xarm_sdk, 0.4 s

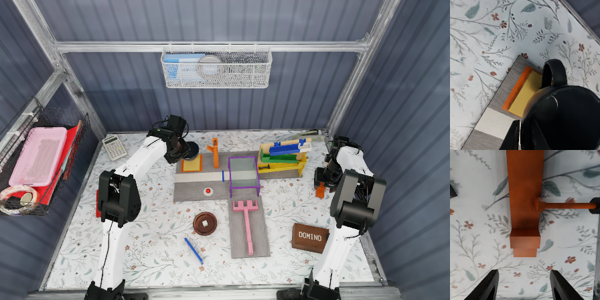R 384 -442 58, 0 0 -100, -28 -96 0, 52. L 529 141 106, 42 -1 -91, 54 -80 26, 9. Camera -113 -45 925, 63 0 -78, -2 -100 -1
right.set_servo_cartesian([384.1, -441.7, 58.4, 180.0, 0.1, -16.4])
right.set_gripper_position(503)
left.set_servo_cartesian([529.4, 141.4, 105.8, 164.2, -19.2, 39.1])
left.set_gripper_position(85)

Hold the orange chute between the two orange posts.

right.set_servo_cartesian([384.0, -441.7, 58.4, 180.0, 0.1, -16.4])
right.set_gripper_position(512)
left.set_servo_cartesian([527.3, 137.2, 81.5, 167.3, -17.1, 42.9])
left.set_gripper_position(0)
